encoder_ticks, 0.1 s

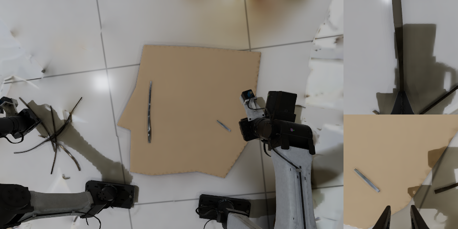R joints -5 109 81 -64 0 -28, 343 -257 78, -2 2 -100, 40 -92 -2, 29. L joints 51 125 91 -56 0 7, 254 550 13, -1 1 -100, 70 -72 -1, 2. Camera 397 -13 746, -8 4 -100, 11 -99 -5
1994,3284,2974,1317,2043,1724,29,2629,3470,3081,1414,2043,2124,2

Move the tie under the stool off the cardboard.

2041,3252,2950,1319,2050,1601,29,2626,3472,3080,1404,2046,2121,0
